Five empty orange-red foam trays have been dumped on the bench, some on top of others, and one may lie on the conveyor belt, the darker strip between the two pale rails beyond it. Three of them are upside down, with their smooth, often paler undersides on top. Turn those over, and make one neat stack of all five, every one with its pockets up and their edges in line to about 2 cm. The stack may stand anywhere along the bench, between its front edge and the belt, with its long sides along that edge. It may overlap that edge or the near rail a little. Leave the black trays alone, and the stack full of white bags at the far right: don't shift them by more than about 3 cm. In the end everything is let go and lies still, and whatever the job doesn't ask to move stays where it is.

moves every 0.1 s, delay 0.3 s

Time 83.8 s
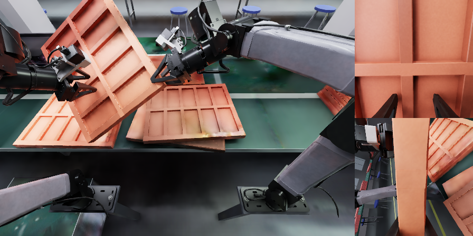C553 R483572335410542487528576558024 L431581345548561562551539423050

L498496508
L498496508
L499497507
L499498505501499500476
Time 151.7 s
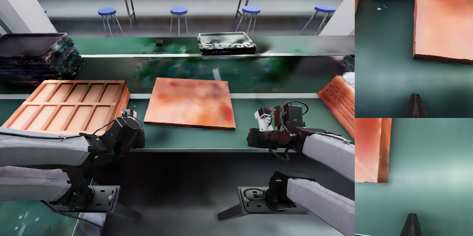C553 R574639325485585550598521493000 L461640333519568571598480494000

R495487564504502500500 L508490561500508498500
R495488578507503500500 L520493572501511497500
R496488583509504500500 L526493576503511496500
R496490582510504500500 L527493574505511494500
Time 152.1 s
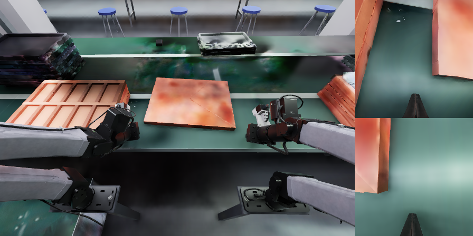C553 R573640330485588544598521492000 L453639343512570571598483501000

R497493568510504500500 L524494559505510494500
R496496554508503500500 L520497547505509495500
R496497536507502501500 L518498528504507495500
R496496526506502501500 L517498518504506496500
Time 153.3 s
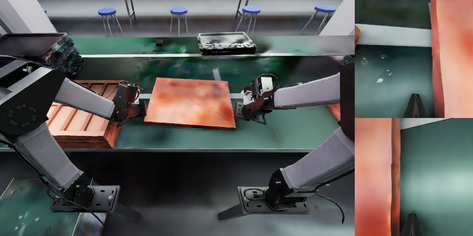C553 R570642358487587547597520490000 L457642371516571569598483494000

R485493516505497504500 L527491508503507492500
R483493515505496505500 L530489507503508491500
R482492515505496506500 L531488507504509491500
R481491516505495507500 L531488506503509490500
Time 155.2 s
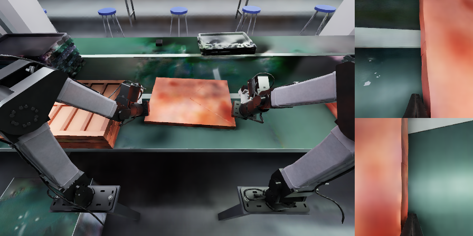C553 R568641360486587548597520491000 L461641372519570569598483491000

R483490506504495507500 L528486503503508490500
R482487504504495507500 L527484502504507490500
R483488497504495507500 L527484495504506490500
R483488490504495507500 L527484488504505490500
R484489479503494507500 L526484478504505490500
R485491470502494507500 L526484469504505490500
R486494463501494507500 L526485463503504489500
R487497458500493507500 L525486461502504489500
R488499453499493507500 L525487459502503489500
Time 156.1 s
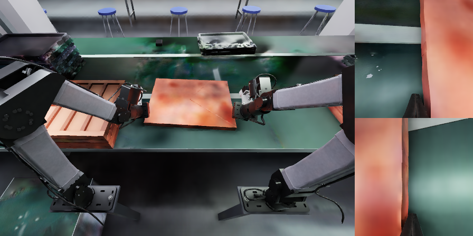C553 R568640357486586549597521491000 L461641368517570570598484492000

R489500450498493507500 L524487457502502488500
R489502449497493507500 L523488457501502488500
R488504449496493507500 L522488458501502488500
R487505452496493507500 L522488462501502488500
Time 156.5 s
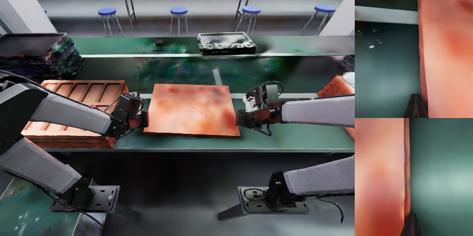C553 R568639346486585551597521492000 L462640355517569570598484492000

R487505455496492507500 L523487465501502487500
R488505461496493507500 L524487470501503486500
R487504466497493508500 L526485476501504485500
R486505473497493508500 L526486483501504486500
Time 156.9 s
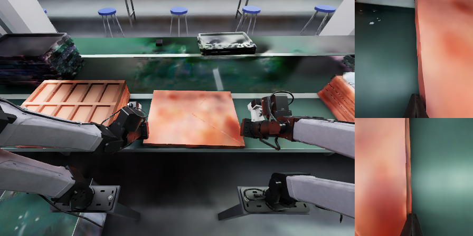C553 R569638334486584552598521493000 L464640341517569571598484492000

R485505478498492508500 L526485488501504486500
R483505483497492508500 L524485494501503486500
R482505486497492509500 L523485498501503486500
R486507487497493507500 L517490500501502488500
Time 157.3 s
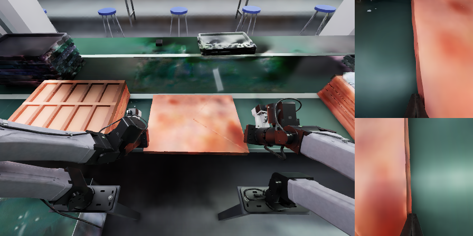C553 R571637328487583554598520492000 L465639333519568571598483490000

R489509488497495506500 L512495500501501491500
R493509488496496504500 L506498500501499493500
R498509489497498502500 L501500500500498496500
R507508490497499501500 L493499501501498497500
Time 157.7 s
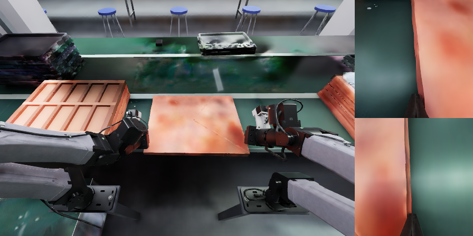C553 R571637327487583553598520493000 L466639332519568570598482491000

R515508489497500500500 L484500501500498498500
R513508489497499500500 L485500500
R508508488496498499500 L490500500
R501508488496497499500 L496502498
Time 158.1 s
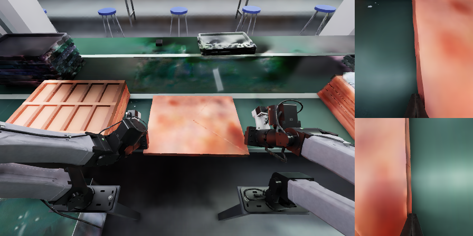C553 R571638327486583553597521493000 L465640332519568570598481492000

R501508489496498499500 L496504497
R502508490497499499500 L496504498
R502508490497499499500 L496504498
R502507491497499500500 L497502499
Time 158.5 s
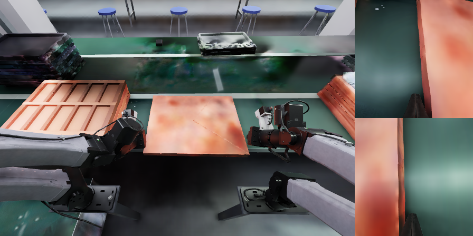C553 R573638327485583553597522493000 L463639332519568571598479493000

R501506492
R501504495
R500502497
hold
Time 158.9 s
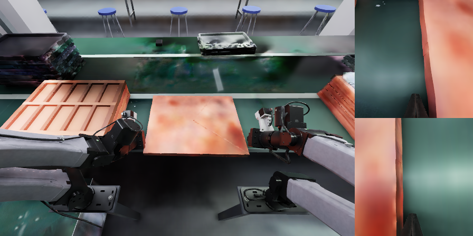C553 R574639325485584551598521494000 L462640332519569570598480493000

hold
hold
R510490486492503495500 L487500488493500507500
R519481471485506491500 L474500476486501514500
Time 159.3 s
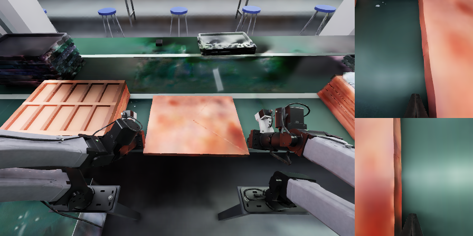C553 R574640324485585550598521494000 L462640332519568570598480493000

R516465478489502481540 L472479478486500515500
R509455491497496471540 L475459484487500514500
R493467488499487467540 L478441488489500512540
R486480482499484466529 L477435487488500512540
R485487478500484467520 L473437482487500510534
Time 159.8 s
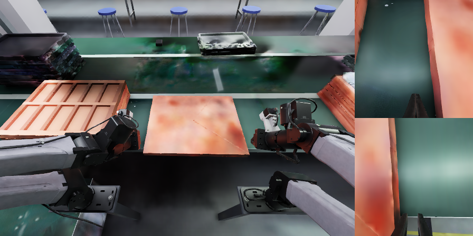C553 R575633320491589545599513493027 L458634329516573567599484494000

R484485480504484469507 L469441478487501508511
R478481487511484471500 L463445476489500503505
R472481492515483473500 L461445476491500499500
R467487493521481474500 L457446477495497497500
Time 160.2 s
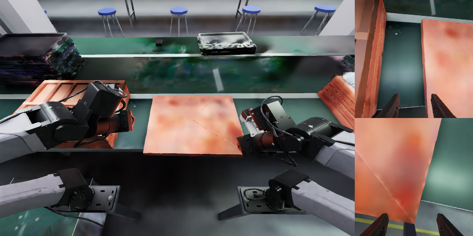C553 R564628313502590543595485527067 L454608330513574566599485496047

R462490495527479477500 L457447478498496496500
R465495495532478478500 L456450475499493498500
R466496496535478480500 L456451474499491500500
R464496499539478483500 L461449474499491502500
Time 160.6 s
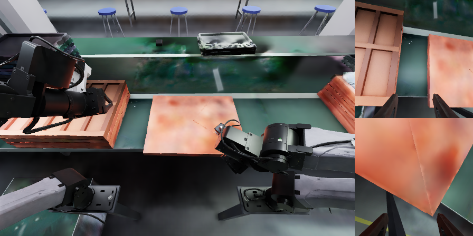C553 R550628305510586551573459555067 L440586328511573567598480505049

R460498499540476485500 L464447474499490503500
R457503500538476488500 L469447479500491503500
R454508499536475491500 L471451485500490503500
R466510505529480491500 L474460490500490503500
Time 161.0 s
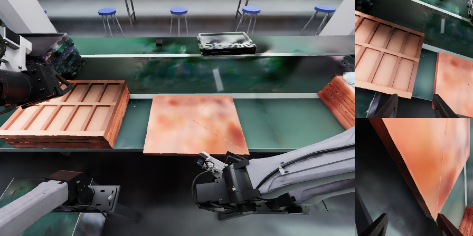C553 R543634298516567573535427559067 L423565323499567575595478521049

R478511510523484490500 L477465492501490503500
R486502510516489495500 L489481494500496501500
R486495507511491499500 L498494497
R486491505509492501500 L505503499497503498500
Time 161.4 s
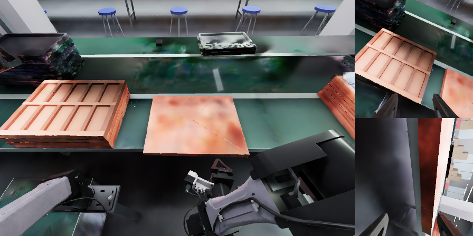C553 R535641297510542590507409542067 L410546319481560578591481537049

R489490504508493500500 L506504501497504498500
R491490504508494500500 L505503501497503498500
R492490504508494499500 L504502501498502498500
R493491504507495499500 L504501501498502498500
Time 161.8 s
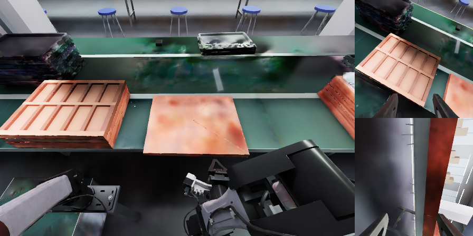C553 R534644298507538592503408538067 L407542317476559577589482541049

R495492503506496499500 L502500501
R496495502505497499500 L502499501
R498496501503498499500
R500498500
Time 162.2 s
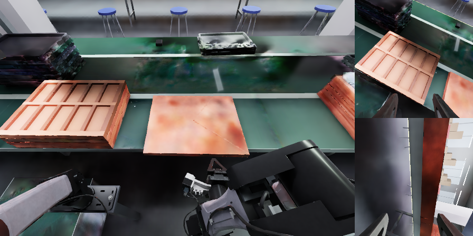C553 R532642299504535594503406534067 L407543318478561576590482540049

R501498500
hold
hold
hold
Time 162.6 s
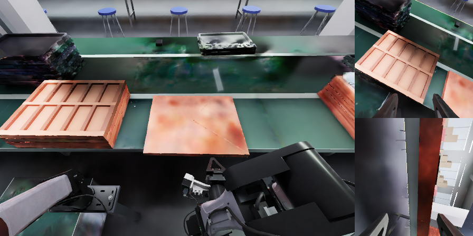C553 R531641300502531595501405531067 L408543318479561576590482540049

hold
hold
R500500512
R501500524
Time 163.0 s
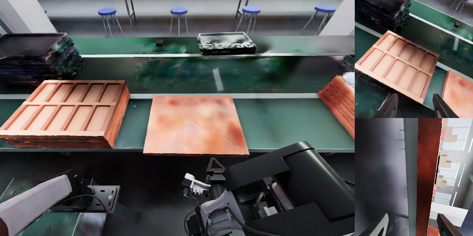C553 R532641300502531595501405531067 L408543318479561576590482539049

R500500534
R495499536500499503500
R486500529501496504500
R481499523502495505500
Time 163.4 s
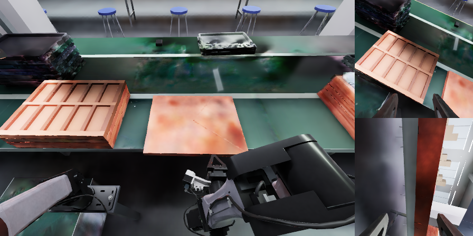C553 R534641304505531595499405531067 L408543318479561576590482539049

R480497514502494505500
R481494507502495507500
R483492503502497507500
R488493502502498507500
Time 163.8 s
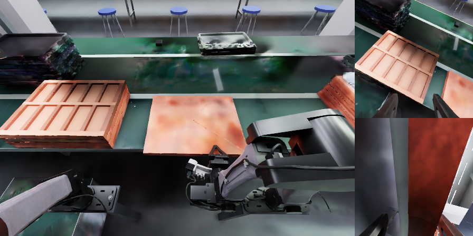C553 R536643313507533594496406533067 L408543318479561576590482539049

R491494502502499507500
R491494502502499507500
R493494502502500507500
R495496502501500506500
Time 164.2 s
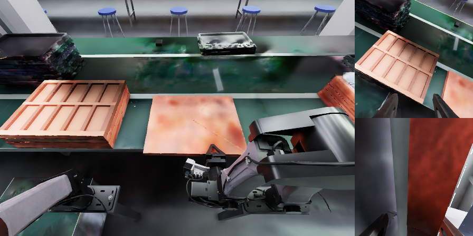C553 R534643314505533594495406533067 L408543318479561576590482539049

R497498501501500504500
hold
hold
hold
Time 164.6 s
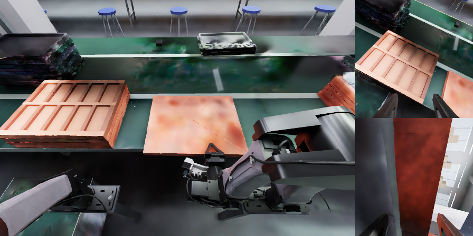C553 R532641314503532595498405532067 L408543318479561576590482539049

hold
hold
hold
R501501500500500500460
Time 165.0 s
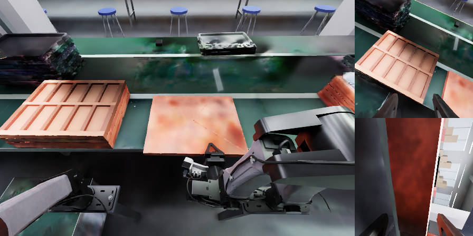C553 R532641314502531595500405531067 L408543318479561576590482539049

R501501500500500500460
R506484502504501495460
R511471503506500490468
R513454504506500488469
R514447504505500485472
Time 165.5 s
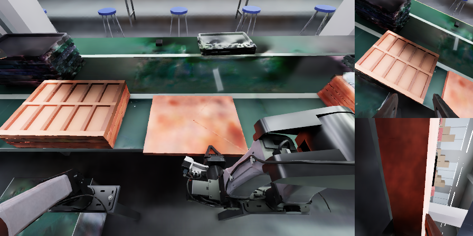C553 R532640315502528596501404528032 L408543318479561576590482539049

R512439504504500486474
R507433504503500489476
R491422505503500500476
R478417505504500509477
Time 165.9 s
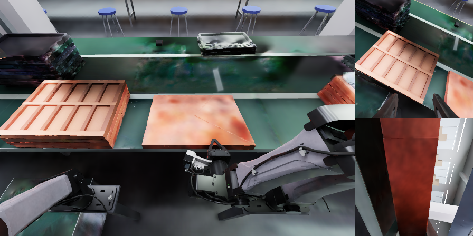C553 R534625316503522598499402522024 L408543318479561576590482539049

R471417504502500515490
R469420503500499518490
R470420503496497524490
R470419503493496531490
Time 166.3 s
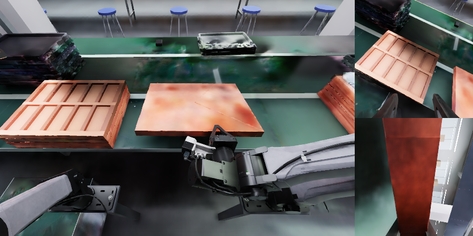C553 R530603317502521598504402520024 L408543318479561576590482539049

R471416504490493540490
R470414505488492547490
R470421505486489552490
R467425505485486556490
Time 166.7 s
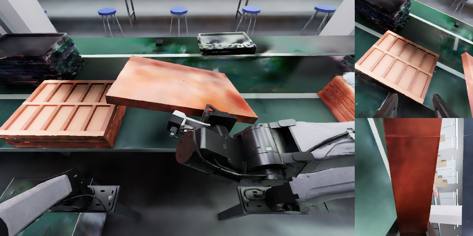C553 R520580318494524597527407525024 L408543318479561576590482539049

R464435504485483557490
R459436503485480559490
R455434501486477561490
R453429498487474562490
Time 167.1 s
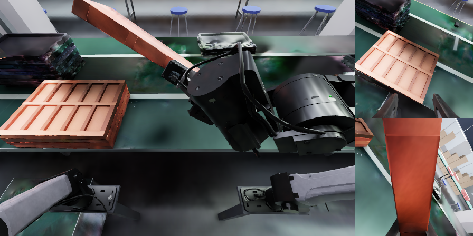C553 R513561322477531592559429538024 L408543318479561576590482539049

R453425495488471562490
R454420492488469562490
R455422489488465559490
R456425485488462556490
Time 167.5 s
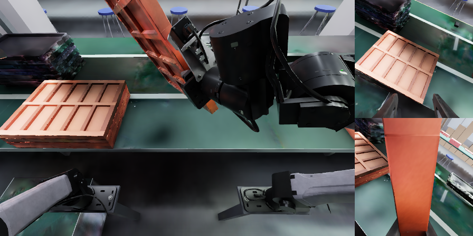C553 R505556326453533582575466556024 L408543318479561576590482539049

R458437483486459549490
R458451481484456542490
R460472483479456531490
R463484484476456524490
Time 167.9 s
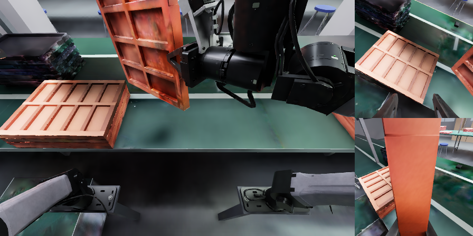C553 R497548330428521566569511572024 L408543318479561576590482539049

R464492487472457516490
R465492489470459512490
R461486493469461509490
R460485493468463507490
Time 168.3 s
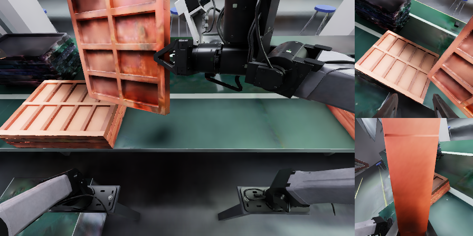C553 R488554334410521538543548576024 L408543318479561576590482539049

R454487497468465506490 L497504518502500500500
R451493500467466505490 L494508536503499500500
R447501506469470505490 L497523556499500498500
R447507510472473506490 L498534568494500496500
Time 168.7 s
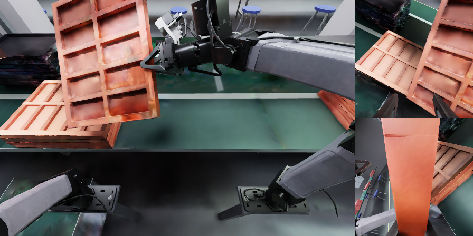C553 R476562340404528505526576559024 L408543318479561577590482539049

R455514508476479506490 L502537572492499496500
R464518507479484505490 L505536570493499496500
R479503495487487506490 L507538548493499497500
R488484487494488508490 L506541526494499498500
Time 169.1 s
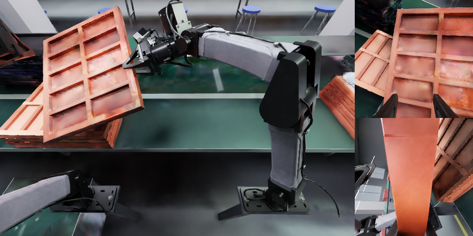C553 R458573351406528480520592535024 L410551334486565574592481534049

R495470480499487511490 L502526508497498499500
R495463480503487513490 L499513503
R495465480503487513490 L497501501501497500500
R495467481504488512490 L497501500
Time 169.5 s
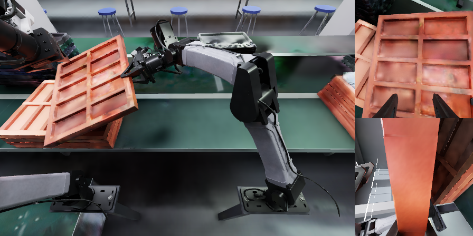C553 R453585356408529475525595518024 L413565349491575566592482534049

R495471482504488511490 L498502499
R496479484503490509490 L498502499
R498488489501492507490 L498503499
R500498494500495504490 L499503498
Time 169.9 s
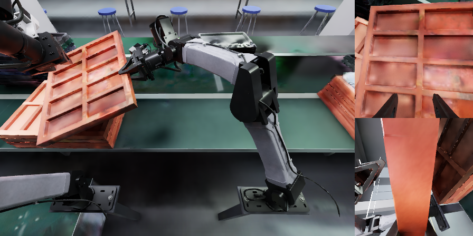C553 R452580355407525472520596519024 L413567350490575566592482534049

R501502498499497502490 L500503498
R501505500
R501507501
R501508502
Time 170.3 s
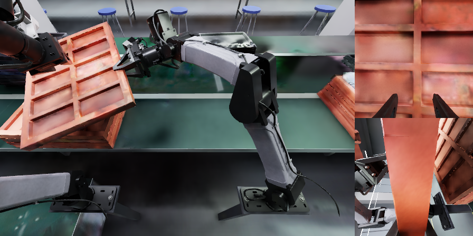C553 R451574351408519466511597523024 L413567350489575566592482536049

R501509502498501497490
R501507503498501498490
R501506502
R501505502
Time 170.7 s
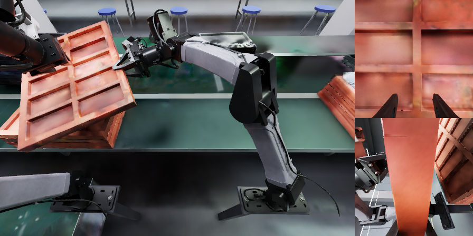C553 R451574351408518464510597524024 L413567350489575565591482536049

R500504501
hold
hold
hold
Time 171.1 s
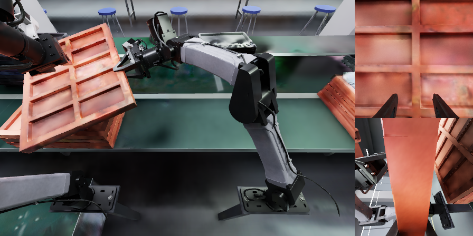C553 R451575351408518464510597523024 L413567350489575566591482536049

L501510503
L501520506
L502525507
L501521510
L501512510503499500500
L500506509504499501500
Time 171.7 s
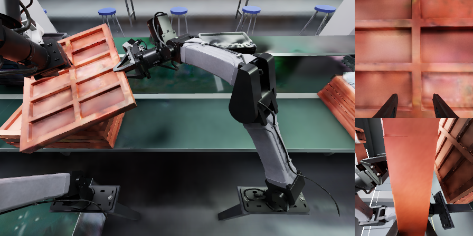C553 R451575351408518464511597523024 L414572350489576564592483536049

L499501507504499501500
L499500506503499500500
R500498500 L499499505
R501497500 L499499503
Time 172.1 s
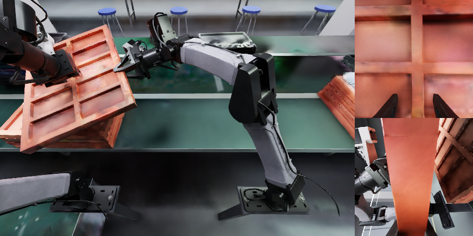C553 R451576351409519464511597522024 L414579352489576564592483536049

R500497500 L499499502
R500498500 L499499502
R500498500
R500498500
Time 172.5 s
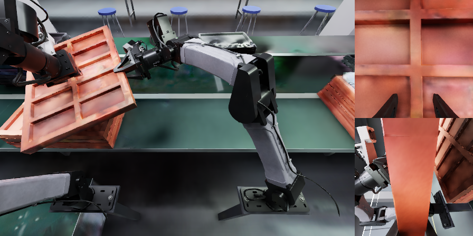C553 R451576351409519464512597521024 L414579353489575565592482536049

R500498500 L499499501500500500476
R500498500 L499499501500500500476
R501498500 L499500501500500500488
R500498500
R500498500
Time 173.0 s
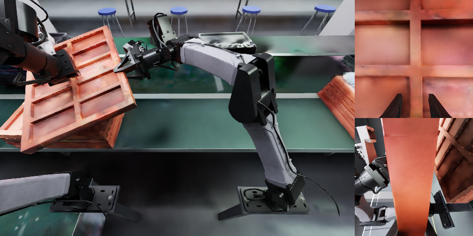C553 R451576351409519464512597521024 L414579353489575565591482536032

R500498500
R501498500 L500500501500500500474
L501500501500500500474
R500498500 L501500501500500500486
L500500501500500500486
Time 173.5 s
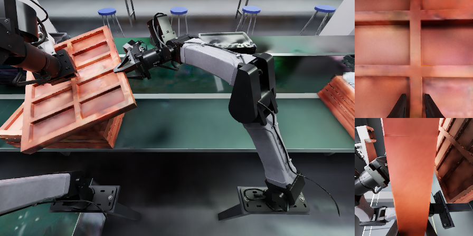C553 R451576351409519464512597521024 L414579353489575565591482536020

L499500500500500500486
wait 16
R500499500501500500527
R500499500501500500527
R500498499501500500521
hold
R501503499
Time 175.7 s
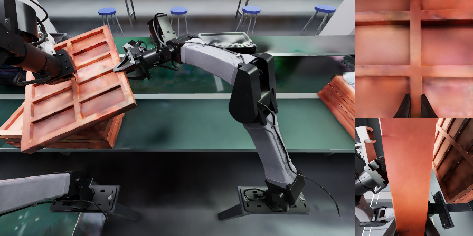C553 R451576351408519465511597522038 L414578353489575565592482536015

R501503499
R515503499496498497506
R529504499494497496506
R540500503493497496500
